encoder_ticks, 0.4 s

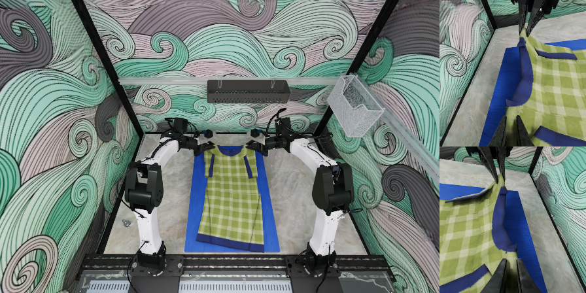R joints 11 115 94 -28 -52 -57, 464 -76 212, 25 85 -47, 96 -15 24, 11. L joints -9 115 94 -30 53 61, 466 95 208, 25 -85 -47, -96 -15 -24, 11. Camera -135 57 899, 65 0 -76, 0 -100 0
2177,3357,3121,1731,1460,1400,11,1949,3358,3120,1703,2651,2739,11

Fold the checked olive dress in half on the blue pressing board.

2184,3470,3200,1726,1522,1434,0,1948,3456,3186,1704,2591,2697,1
